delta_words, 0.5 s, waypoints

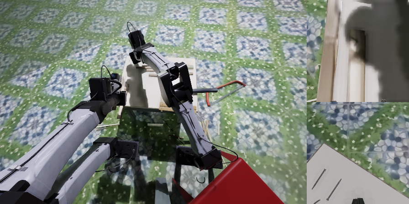R -133 526 519, -33 73 60, 88 0 47, 2. L -196 502 231, 4 81 58, 99 2 -10, 44. Camera 560, -4 94 35, 100 4 0

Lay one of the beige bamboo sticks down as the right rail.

R left 6 down 18 near 12 tipnear 2 ccw 1 tipright 1 close 2 L right 0 tipaway 0 open 1
